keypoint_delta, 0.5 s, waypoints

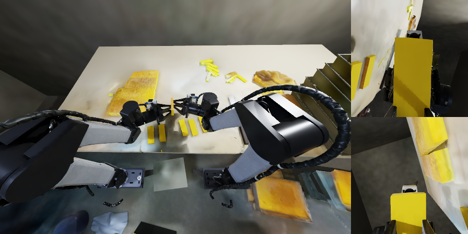R -12 438 304, -92 12 37, 1 96 -28, 28. L -29 426 265, 89 13 44, -1 -96 29, 28. Camera 571, -1 89 46, 100 1 0

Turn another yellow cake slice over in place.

R500500497500519497504505501 L459498485492469523495530504
